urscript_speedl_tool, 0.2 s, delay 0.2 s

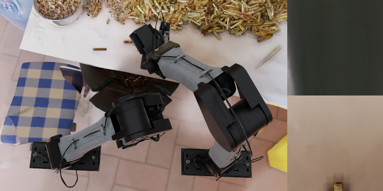R 52 841 321, 8 92 38, 98 -1 -18, 37. L -53 1012 195, -6 72 69, 3 69 -72, 58. Camera 854, 0 97 23, 100 0 0

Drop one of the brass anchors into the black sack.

speedl(in_tool([-0.002, -0.003, 0.005, 0.00, 0.00, 0.00]), a=5) # right
rq_move(255) # right
speedl(in_tool([-0.003, 0.009, -0.010, 0.00, 0.00, 0.00]), a=5) # left
rq_move(206) # left
